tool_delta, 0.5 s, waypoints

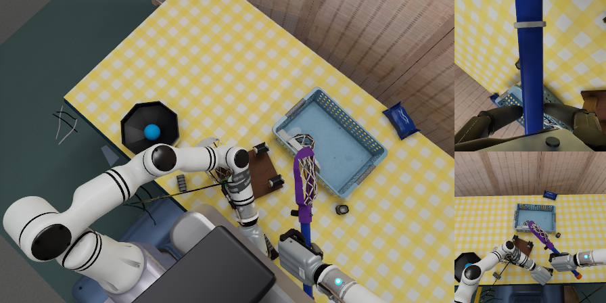R 198 902 -22, 50 79 36, -87 47 16, 21, tips -10 80 127, -9 125 135, -15 89 80, -33 88 75, -52 93 72. L 68 1078 -30, 13 99 2, 7 1 -100, 29, tips -7 75 129, -5 128 137, 5 90 80, 22 91 75, 41 97 72. Camera 1110, 0 97 23, 100 0 0

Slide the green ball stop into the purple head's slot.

R501501500500499500479t500500500i500499500r500500500 L500502503500500499471t500507498i500493497
